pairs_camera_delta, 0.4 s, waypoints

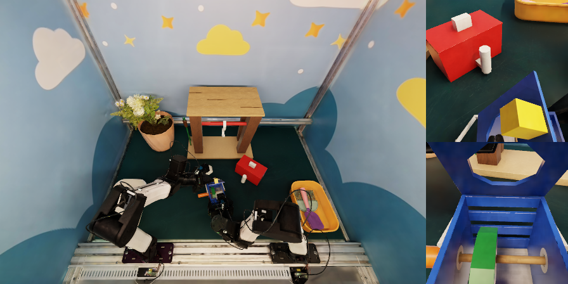R 21 276 856, -25 -55 80, 97 -18 18, 74. L -7 180 823, 90 12 41, 18 77 -62, 0. Camera 884, 2 -64 -77

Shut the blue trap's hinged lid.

R: grip=-17 | L: position x=+6 y=+39 z=+0 rotation rx=-1.0 ry=+2.0 rz=+2.6
